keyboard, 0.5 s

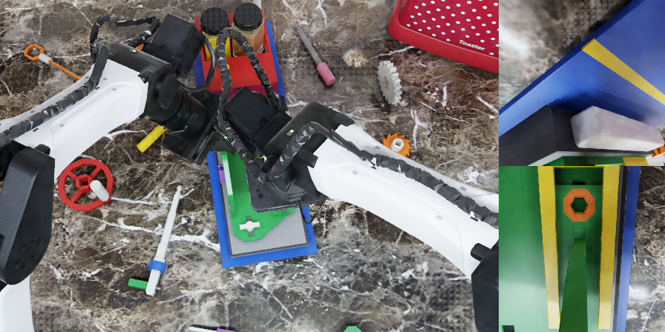R 42 774 257, -2 99 15, 99 0 16, 7. L -39 806 340, 54 83 -9, 50 -24 83, 0. Camera 853, -1 93 36, 100 1 0

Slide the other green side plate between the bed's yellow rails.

R> f2 w1 x2
